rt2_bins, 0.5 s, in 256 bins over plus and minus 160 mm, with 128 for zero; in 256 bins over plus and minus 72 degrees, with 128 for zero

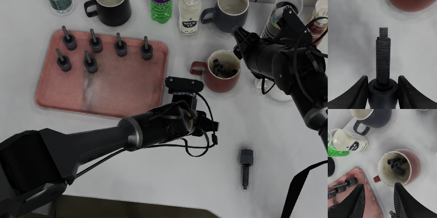R 427 -145 212, 52 24 -82, -44 -75 -50, 30. L 320 -54 57, 34 -21 -92, -10 -98 19, 32. Camera 21 -26 950, 34 4 -94, 12 -99 0

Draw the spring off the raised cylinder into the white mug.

0 92 177 137 163 151 128 182 143 166 149 143 92 72 210
